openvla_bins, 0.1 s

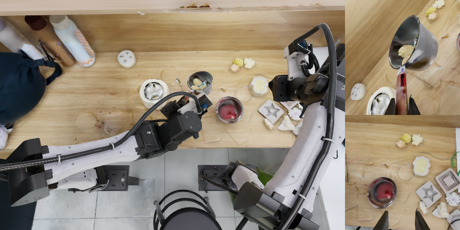R 306 -89 582, -3 -27 96, 100 -7 2, 29. L 41 -48 658, 29 -64 71, 66 67 34, 13. Camera 796, -1 -34 -94

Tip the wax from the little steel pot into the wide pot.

128 128 128 128 128 128 82 137 131 130 124 140 136 0
